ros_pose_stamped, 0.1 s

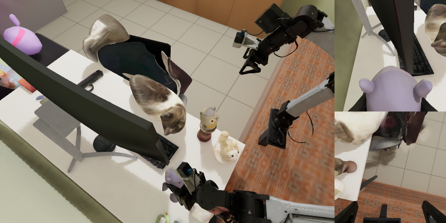R 273 -272 297, 43 1 -90, 2 -100 -1, 95. L 384 238 204, 85 -21 -48, -31 -94 -12, 55. Camera 354 380 852, 20 -49 -85, -93 -37 0
right_pose: {position: {x: 0.2733, y: -0.2723, z: 0.2967}, orientation: {x: -0.976, y: -0.008, z: -0.218, w: 0.004}}
right_gripper: {position: 0.0946}
left_pose: {position: {x: 0.3842, y: 0.2375, z: 0.2036}, orientation: {x: 0.844, y: -0.166, z: 0.509, w: 0.026}}
left_gripper: {position: 0.0550}

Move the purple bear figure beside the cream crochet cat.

right_pose: {position: {x: 0.2732, y: -0.2722, z: 0.2968}, orientation: {x: -0.976, y: -0.008, z: -0.218, w: 0.005}}
left_pose: {position: {x: 0.3718, y: 0.1619, z: 0.1931}, orientation: {x: 0.829, y: -0.177, z: 0.529, w: 0.040}}
left_gripper: {position: 0.0442}
